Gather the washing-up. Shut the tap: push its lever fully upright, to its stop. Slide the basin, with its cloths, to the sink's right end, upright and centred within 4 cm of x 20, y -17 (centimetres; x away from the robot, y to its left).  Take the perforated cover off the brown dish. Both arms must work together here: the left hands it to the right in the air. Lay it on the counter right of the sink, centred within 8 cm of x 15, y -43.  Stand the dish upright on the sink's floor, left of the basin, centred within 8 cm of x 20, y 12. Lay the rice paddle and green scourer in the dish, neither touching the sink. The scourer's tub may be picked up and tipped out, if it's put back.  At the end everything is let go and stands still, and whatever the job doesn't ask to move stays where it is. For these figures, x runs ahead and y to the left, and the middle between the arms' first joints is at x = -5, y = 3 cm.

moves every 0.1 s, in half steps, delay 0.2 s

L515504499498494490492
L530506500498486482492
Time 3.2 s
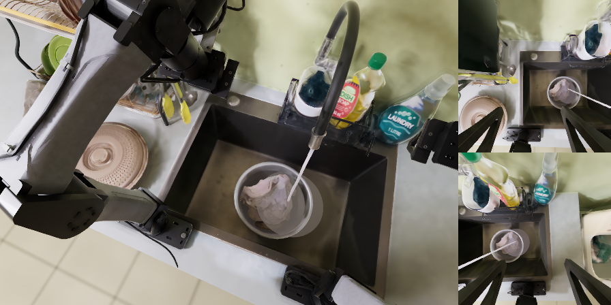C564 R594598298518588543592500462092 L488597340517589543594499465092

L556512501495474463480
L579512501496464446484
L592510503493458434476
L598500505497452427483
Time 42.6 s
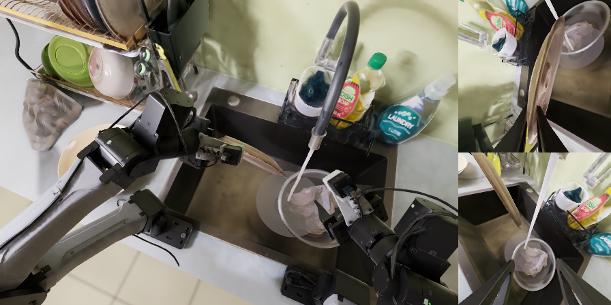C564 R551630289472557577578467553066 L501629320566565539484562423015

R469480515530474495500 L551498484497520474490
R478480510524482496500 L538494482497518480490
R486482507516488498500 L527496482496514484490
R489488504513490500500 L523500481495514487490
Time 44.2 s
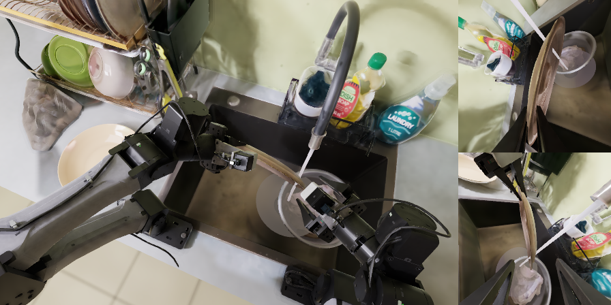C564 R543629291459544580567455559066 L510631317578556528483561423015

hold
R499510503508506497500
R498516507517514494500
R497524520523522492500
R505520537526532490500
R512516557519534495500
R519508572516536498500
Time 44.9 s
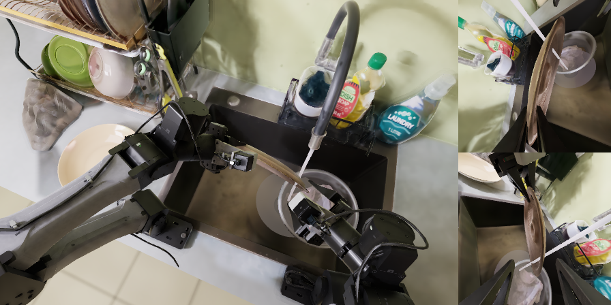C564 R536636291457539581561447558066 L510631317578556528483561423015

R526492573513536502500
R521492565511530502500
R521478546514524503460
R522472532516520503460
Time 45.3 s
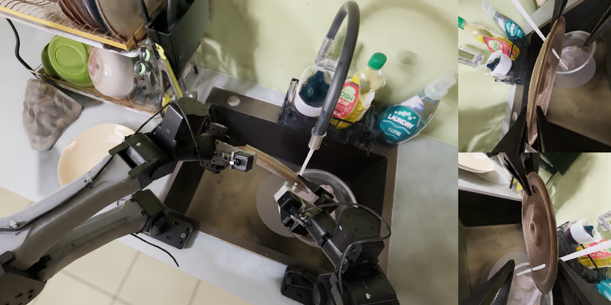C564 R536640298464540584564445554066 L510632317578557528483561423015

R520474520512516504460
R513484512508512504474 L503494503
R512492509503510503487 L503494503
R509494507503508501489 L504492505506500498490
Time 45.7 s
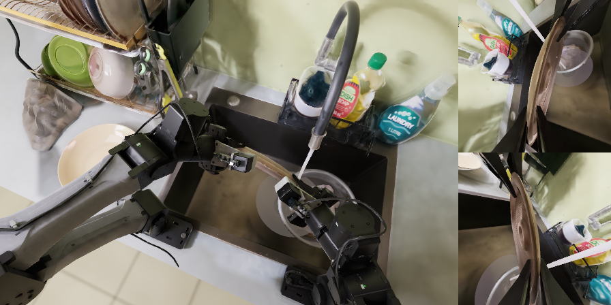C564 R537637301468535588567443547012 L509633317577558527482559421015

R508494505503506501489 L502492506506500498490
R508496505501506502489 L502494506
R506496504 L501494504
R506498504 L501496504
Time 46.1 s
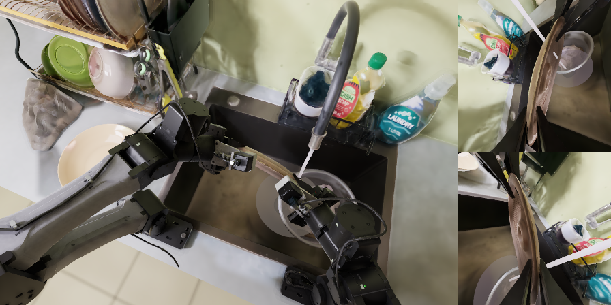C564 R538637301469534589568443546012 L510632317577558527483560421015

R505498502 L501496504
R505500502
R504500501
R504500501
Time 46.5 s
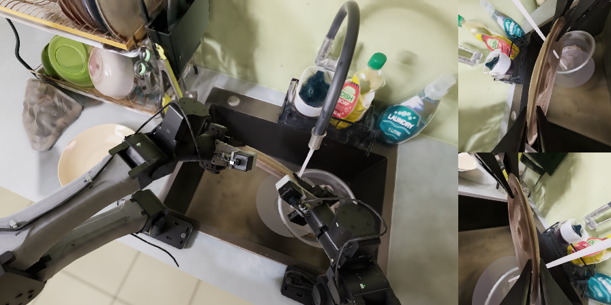C564 R538637302470534589568442545012 L510632317577557528483560422015

R504500501
R504500501
R504500501
hold
L500500500502500499514
L497500499
L497502497500500500523
R495496498503494497490 L493512492495500504512
R491494499505492496490 L490520491492498507528
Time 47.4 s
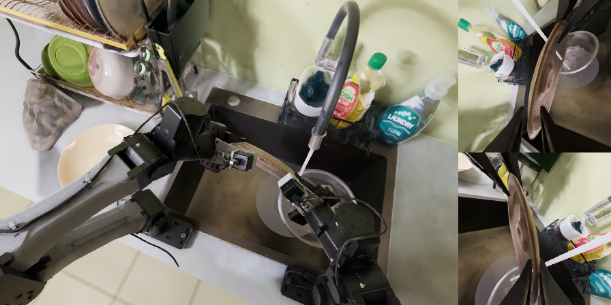C564 R539638302473535590572446543012 L510629318579554530485565425032

R491494499505492496490 L488522490490498508522
R491494499505492496490 L477516483489498506525
R493494498504492494490 L467512478488498507514
R493494498505492496490 L447504466486500509507
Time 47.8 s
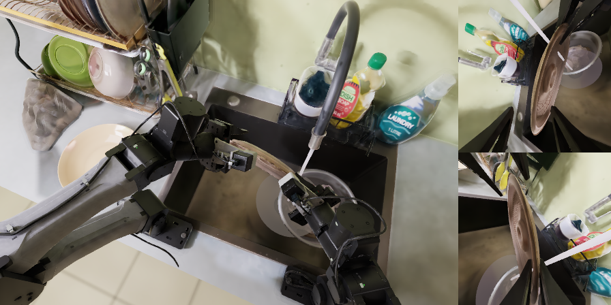C564 R539638302473535589571445544012 L510627318580551532485567427070

R493494498504494499490 L431502457481500511500
R496494499 L439502454479502512500
R496494499 L454504451478506510500
R498494501 L475518454476508509500
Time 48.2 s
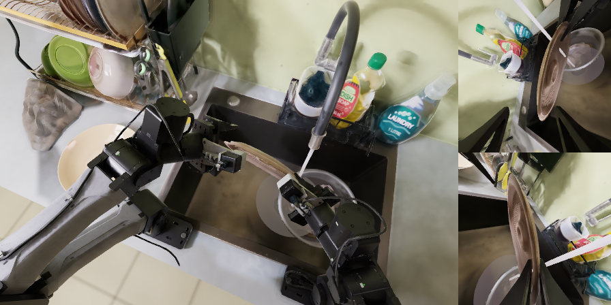C564 R538638302471535589569444545012 L502623317579550537489570429073

R500496500 L484528461476508509500
R501496502 L488524468477506508500
L492520473479504506500
L493516475481504505500
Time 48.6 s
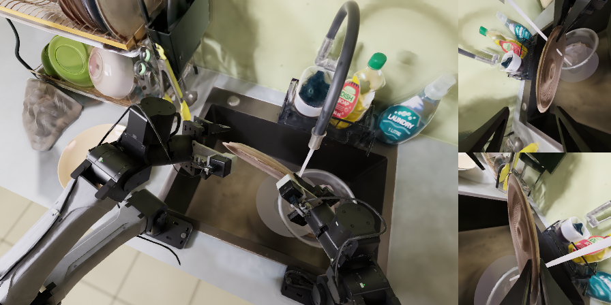C564 R538638302470535589569444546012 L499623314579551534486569429073

R501496502 L494516477481504505500
R501496502 L493514479482502504500
L494514483485502505500
L496514489489500504500
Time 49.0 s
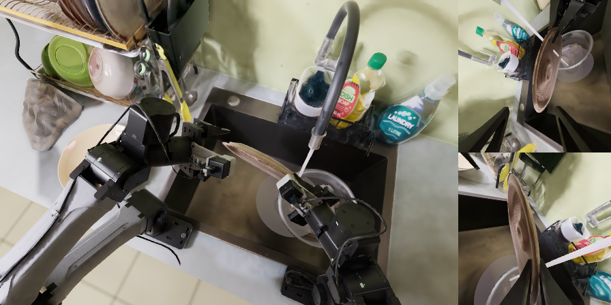C564 R538638302470535589569444545012 L499624312579553531484566426073

L498510494492500503500
L499508498
L500504500
hold
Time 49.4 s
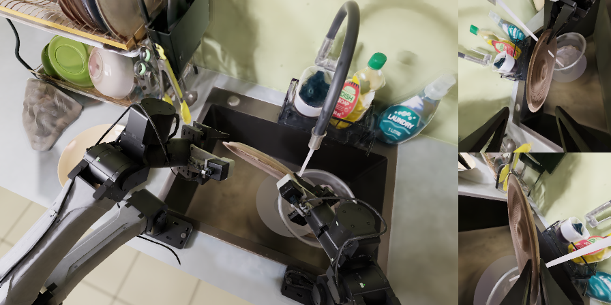C564 R538637302470534589569443545012 L499625311578556528483563424073

hold
hold
hold
R514502484492502496490 L483496511495492508493
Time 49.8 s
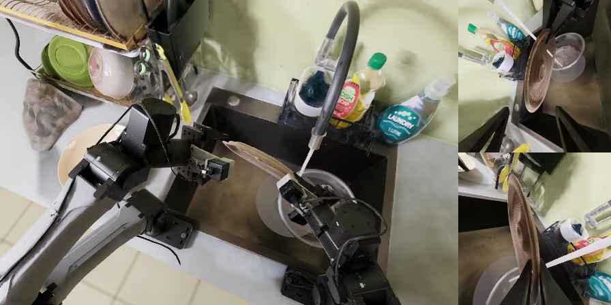C564 R538637302470534589569443545012 L499625311578556528483562424073

R525502470485504495490 L466492519487484517493
R545502448472510487490 L437484527478474533482
R554500432462512482490 L417486528471468544485
R577500423453522470490 L400504523470460553484
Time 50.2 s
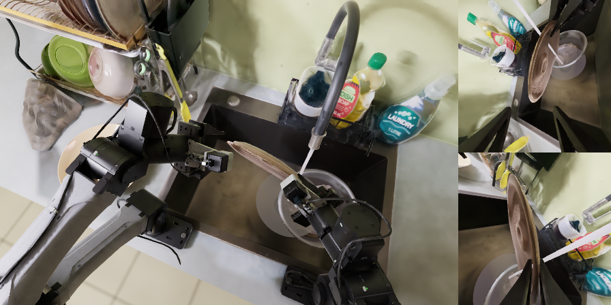C564 R544633299477536590571442541012 L493621316570563532488555417057

R592512418442532463490 L392524513469454556492
R601510421442540457490 L390544501473448554493
R610502426445546454490 L389548500479440552500
R619488434452554449490 L392550501484430550500
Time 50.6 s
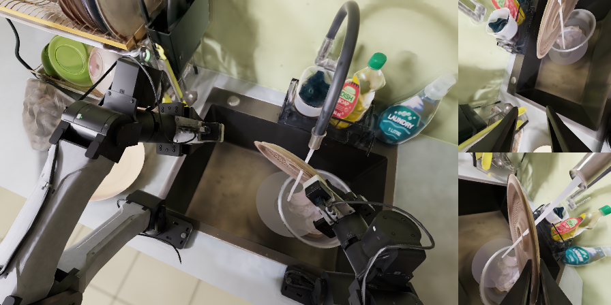C564 R558626291500549587569437536012 L480621321546581536499541409043

R627468439459560447490 L393550505489424546500
R628440449471562444490 L398550505493420545500
R630418455482564443490 L398556501494418543500
R632410459488568443490 L401560496496416542500
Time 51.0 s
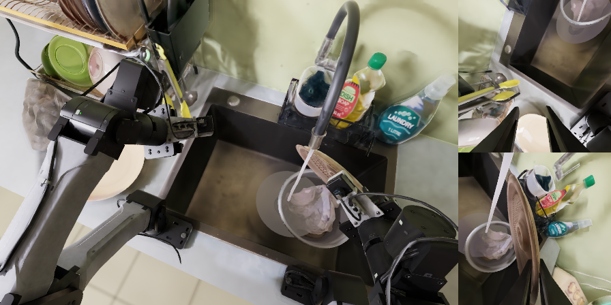C564 R573618287531555578563427527012 L469626323520589542520538410042

R630406459492568441490 L402558495500414540500
R627412458492570443490 L406556493504412539500
R626416454495574444490 L409554490505412538500
R620434448492576448490 L412552487509412537500
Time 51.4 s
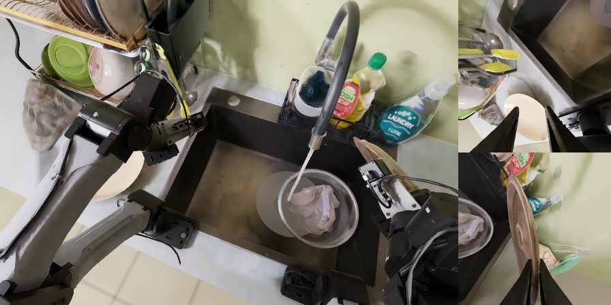C564 R591606283565544562549413511012 L459634322492591540548539421042

R611450443491578450490 L418550485511412536500
R603492437484582457490 L425552480512414538500
R596530431481584464490 L432554476514414540500
R572572436480574475490 L447558470514422540500
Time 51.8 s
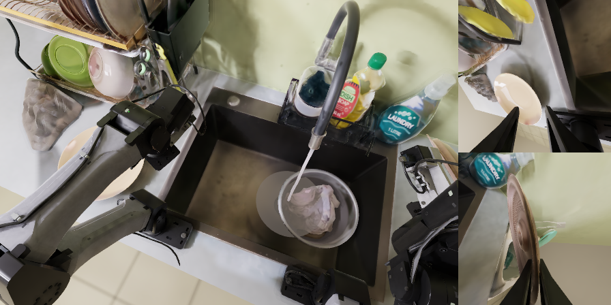C564 R608598276590526534529404497012 L451644322465589531571546447042

R550594439484562480490 L458558466517430541500
R521604452489544487490 L468544471517446534500
R507604461494534494490 L474528480519460529500
R495598468497528497490 L475508490518476521500
